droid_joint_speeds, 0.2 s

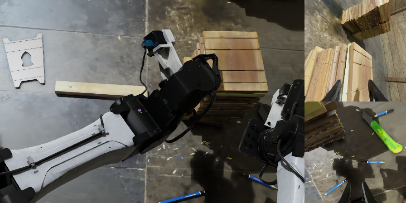R joints -25 63 56 -66 0 0, 200 -324 168, 27 -13 -96, -42 -91 0, 19. L joints -57 108 81 4 -18 -75, 349 -214 230, 73 -56 -39, 4 -53 85, 44. Camera 0 -3 871, 38 -15 -91, -6 -99 14

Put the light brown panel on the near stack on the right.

[0.00, 0.00, 0.00, 0.00, 0.00, 0.00, 0.80, 0.07, -0.30, -0.09, -0.13, -0.02, -0.07, 0.52]
